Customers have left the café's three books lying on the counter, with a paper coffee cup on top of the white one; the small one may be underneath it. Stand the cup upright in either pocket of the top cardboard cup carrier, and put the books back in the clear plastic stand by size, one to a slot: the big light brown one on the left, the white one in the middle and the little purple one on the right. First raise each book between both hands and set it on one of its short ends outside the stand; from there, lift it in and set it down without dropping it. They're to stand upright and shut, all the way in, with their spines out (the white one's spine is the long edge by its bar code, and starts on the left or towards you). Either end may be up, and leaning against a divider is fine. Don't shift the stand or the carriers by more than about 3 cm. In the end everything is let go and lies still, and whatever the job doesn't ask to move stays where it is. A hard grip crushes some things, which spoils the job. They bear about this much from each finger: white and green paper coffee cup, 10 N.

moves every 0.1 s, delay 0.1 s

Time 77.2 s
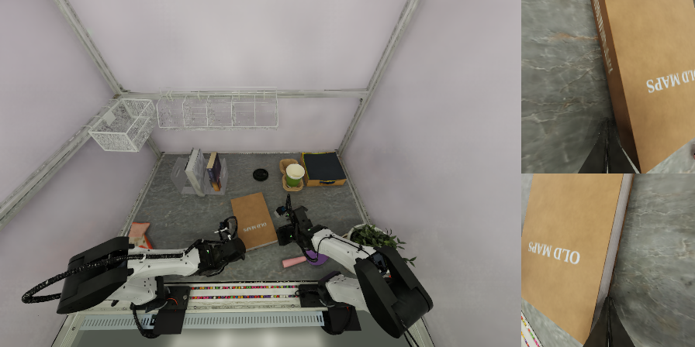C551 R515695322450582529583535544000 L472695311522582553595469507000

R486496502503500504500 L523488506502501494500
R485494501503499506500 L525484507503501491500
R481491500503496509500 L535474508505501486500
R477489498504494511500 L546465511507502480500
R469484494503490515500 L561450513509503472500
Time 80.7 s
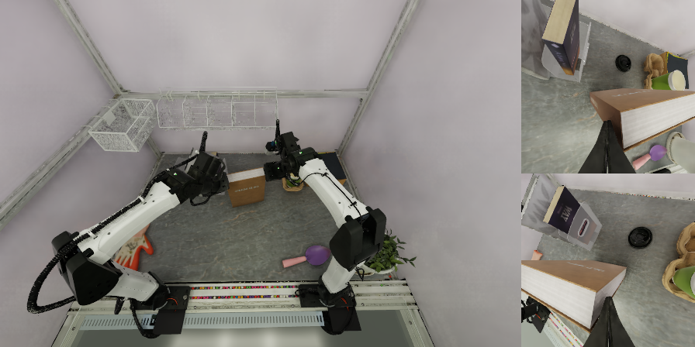C551 R503642365452580536585532542000 L462642355521579558593466512000

R457488486496484515500 L543476513506516483500
R458488482496484515500 L544476509506515483500
R459489479496484515500 L544475506506515483500
R459488478496484515500 L545476505506515483500
R459489478496484515500 L545476505506515483500
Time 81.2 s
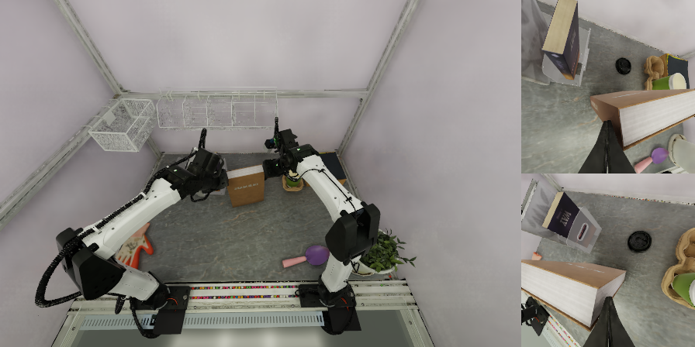C551 R502642368452580537585532542000 L461642357522578558594466510000

R459488478496484515500 L545475505506514483500
R460488478496484515500 L545476505506514483500
R459489478496484515500 L545476505506514483500
R459489478496484515500 L545475505506514483500
R457490480496484514500 L545477508505514483500
R454491482495484514500 L545479512505514483500
R454491481495484514500 L545479511505514483500
R455491479495484514500 L546479508505515483500
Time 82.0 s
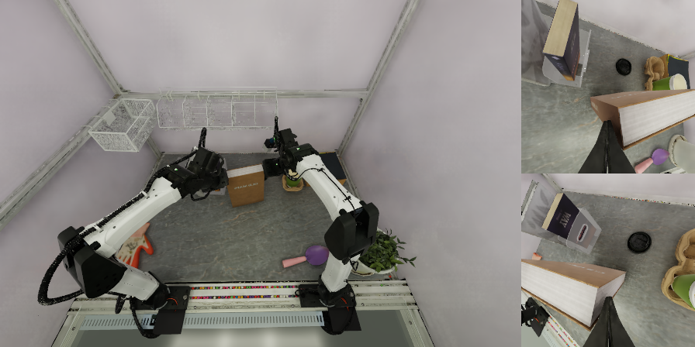C551 R502643370452579537585532542000 L460642359521578558594466511000

R463492479496487511500 L539483503503513486500
R470493483497489509500 L531487502502511489500
R476495486497491507500 L525491500500509492500
R482497489497493505500 L518495499499508494500
R489502492496494503500 L511502497497507496500
R495508494495495501500 L504508495496505499500
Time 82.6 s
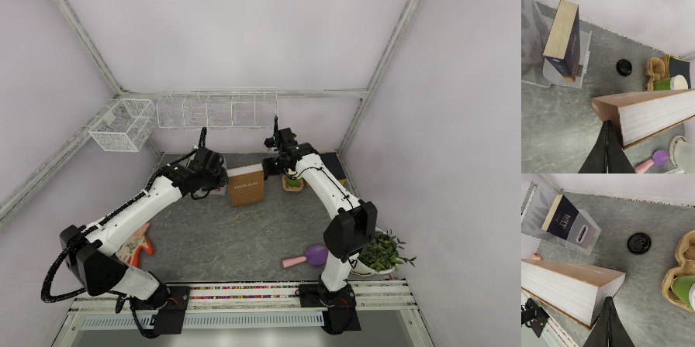C551 R502643370452580537585532542000 L460642359521579558594467511000

R501508496496495501500 L498508493496505499500
R507508497496496502500 L494507491496505499500
R514497499497496501500 L489493491498505498500
R520488502498497501500 L486476493500504497500
R542493507500499496500 L492448495504511497509
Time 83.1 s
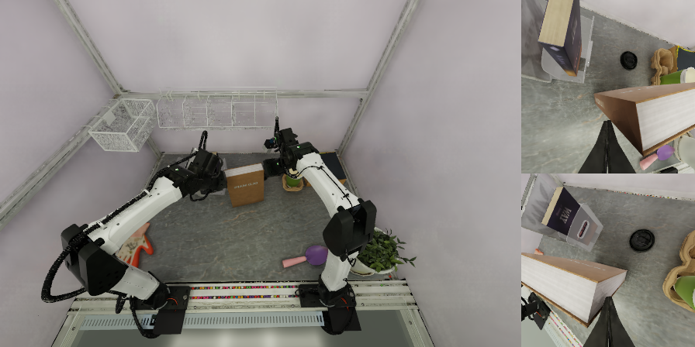C551 R503643369450580532583535544000 L458647357521582553595469510000

R563500512504501491500 L499425497508518497509
R578514512505501486500 L508425500512528498517
R583521511506501484500 L513446500513535500511
R558514505505499487500 L516479497511540504518
R533501501506498491500 L519493499511543504512
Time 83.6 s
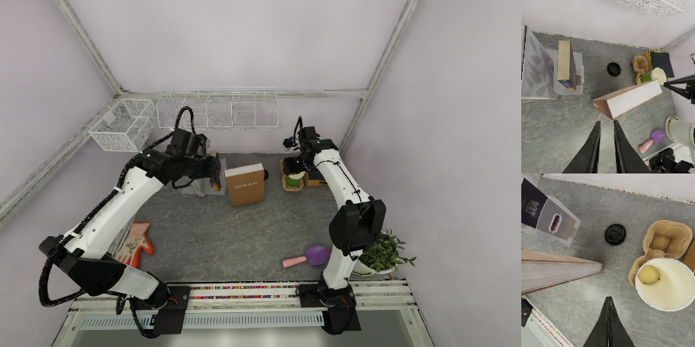C551 R526648374458585533587527542000 L457625359534576556594469486021

R513490501507498494500 L522494502513545503518
R505490499506498496500 L523491504516546501512
R505490499505500497500 L525487505518546500518
R505490499504500497500 L526482505520547498512
R504491500504501498500 L526481505521547497518
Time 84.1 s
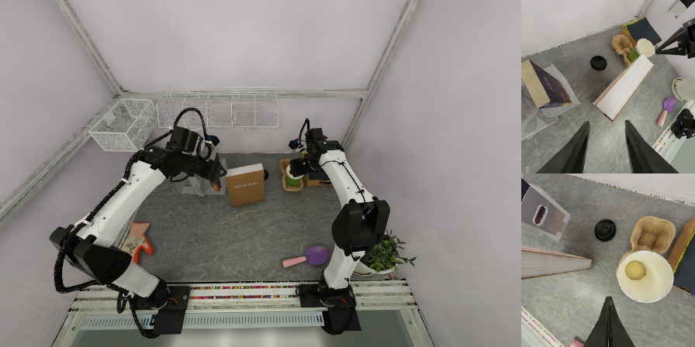C551 R532649374462586534587522544000 L461629360552574542578478442050

R503494501503501498500 L525484502520547497512
R502498502 L523500500518546498517
R500500502 L522513498517546498512
R500502502 L516511495513535497506
R499502501 L512499494509523495500
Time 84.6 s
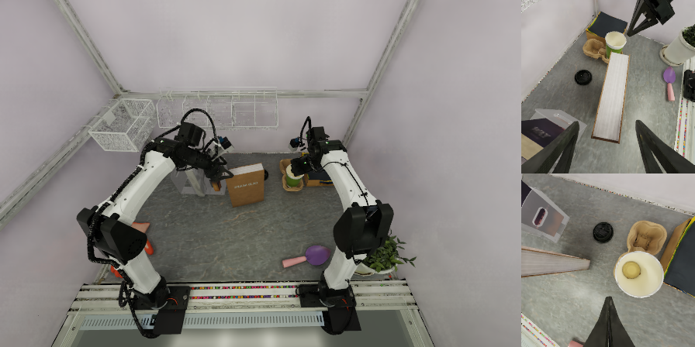C551 R533647374464585537588518544000 L467633364567571524540493409076

R499502501 L508486494507514494500
R499502500 L507481495506509493500
L506482496504507493500
L506482497503505493500
L505484497502504494500
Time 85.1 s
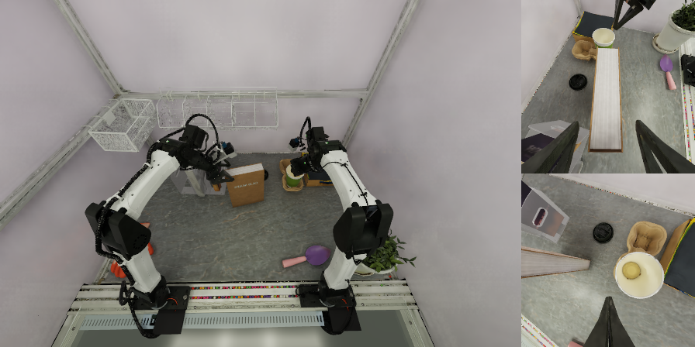C551 R532647374464585538588518544000 L469634363570569518527498404076

L503489498501503495500
L502495497500502497500
L501498498
hold
hold
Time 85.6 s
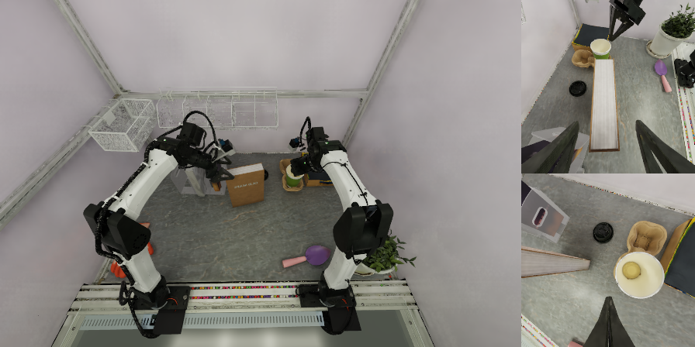C551 R532647374464585538588518544000 L470631362574565517524498403076

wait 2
L502506502
L506512503
L511523505
L515533507
L518537509500498501494
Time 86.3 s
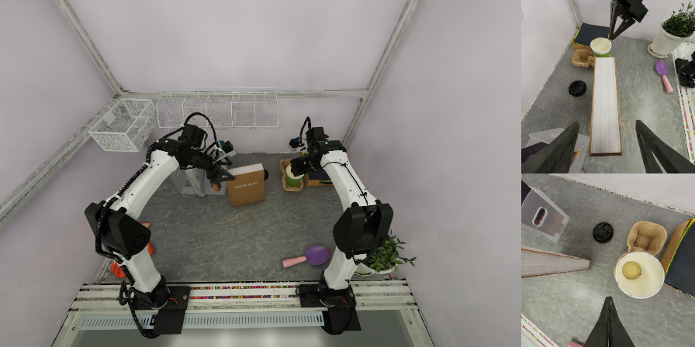C551 R532647374464585537588518544000 L471634363574565516524497403076

L521536511501498500494
L516527511502498501483
L509519511502497502486
L504513510501497502471
L502513507500497502477
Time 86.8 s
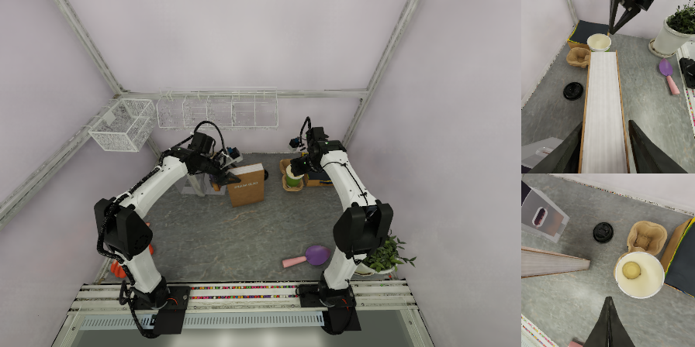C551 R532647374464585537588518544000 L476641364575564516523497403051

L502514505499497503460
L502514504499498503460
L502514503499498503460
L502514503500498503460
L502513503500499503490
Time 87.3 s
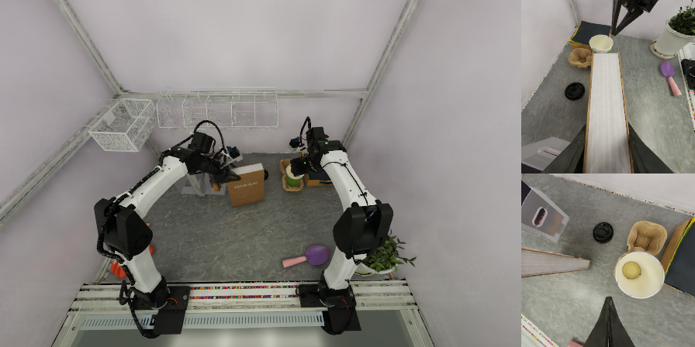C551 R532647374464585537588518544000 L476641365575564517524498403042

L502512503500499503490
L502505503500499503490
L501498503500499503490
L502485503500499503490
L502472503500499503490
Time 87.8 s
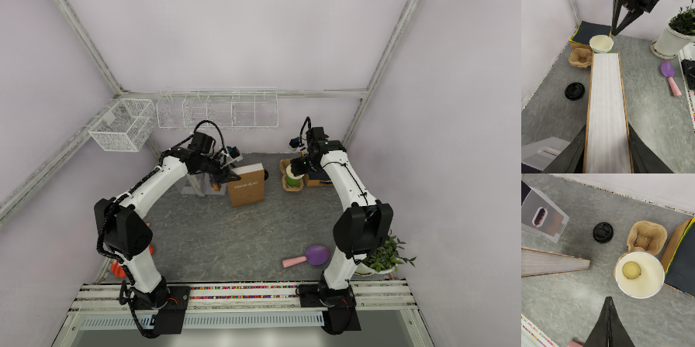C551 R532647374464585537588518544000 L476641365575564517525497403042

L500461501
L498451499
L497453496503500499490
L499457495505501496490
L503459495507502493490
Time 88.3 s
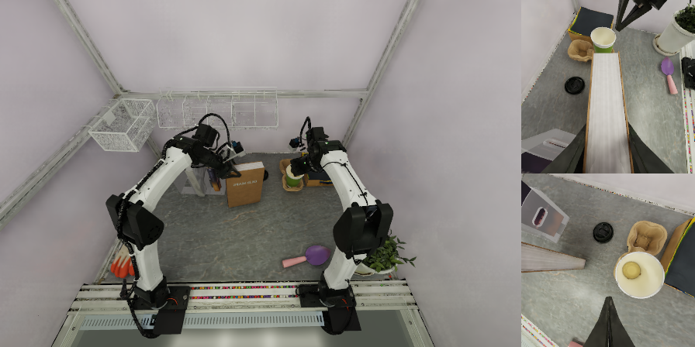C551 R532647374464585537588518544000 L476639366568572514527493404042

L505460497508502491490
L505460498509502491490
L505460498509502491490
L505461498509502491490
L505462499509502491490
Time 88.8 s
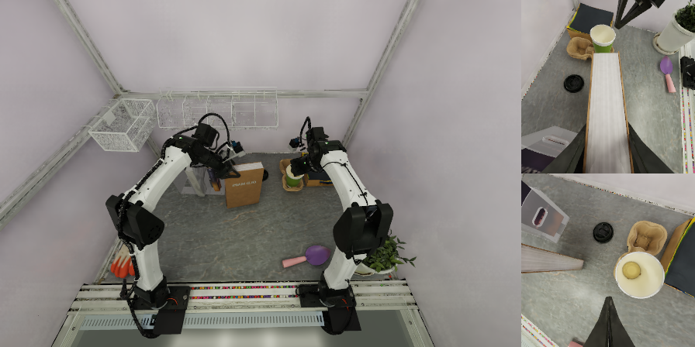C551 R532647374464585537588518544000 L475638366567573513528492404042

L506465499509503492490
L505469498508503492490
L505475498506503493490
L504484499504502495490
L503494502502501497490
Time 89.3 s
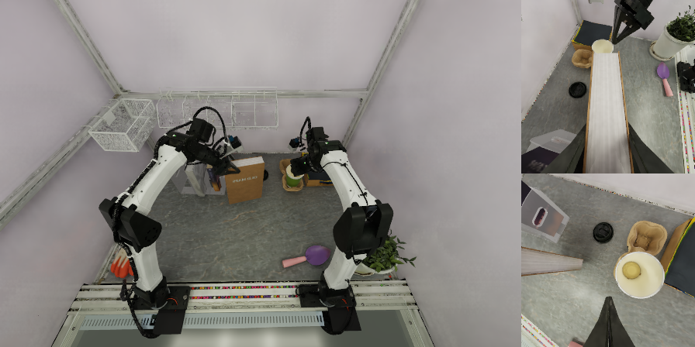C551 R532647374464585537588518544000 L476629365572568517526496403042

L502502504
L500506505
L500507504
L500507503
L500507503
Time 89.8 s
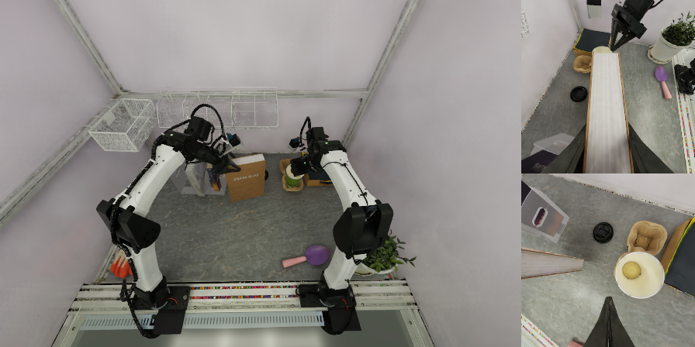C551 R532647374464585537588518544000 L477627365574565517525498403042

L500507502
L499508502
L499508501
L490502502501493500490
L481496502504486499490
L462494487504478499490
